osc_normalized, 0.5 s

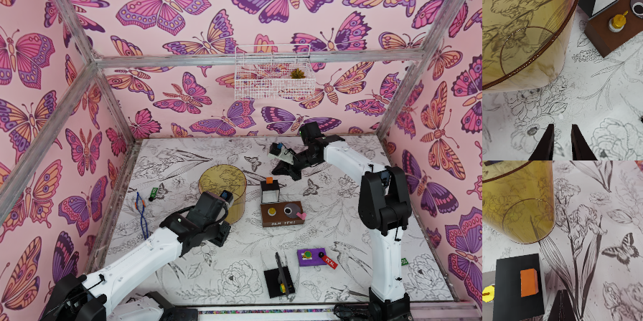R 451 -53 127, 8 74 -67, 99 -12 -1, 0. L 244 136 124, 45 -28 -85, -52 -86 1, 17. Camera -117 66 887, 64 0 -77, -2 -100 -2

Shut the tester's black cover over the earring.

[-0.003, 0.015, -0.016, 0.000, 0.000, 0.000, 1.00, 0.000, 0.000, 0.000, 0.000, 0.000, 0.000, 0.61]
